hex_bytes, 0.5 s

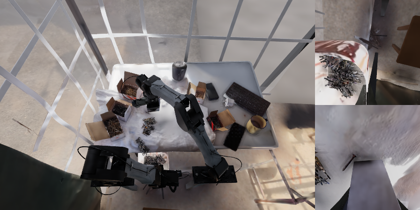R -35 876 491, 2 100 7, -17 -6 98, 44. L 3 943 114, 10 98 18, 13 17 -98, 3. Camera 906, -1 87 50, 100 1 0

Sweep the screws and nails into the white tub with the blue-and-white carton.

7EC5217DD7E680E7FF8A57FA80C7FD7FD80F7FCFFF
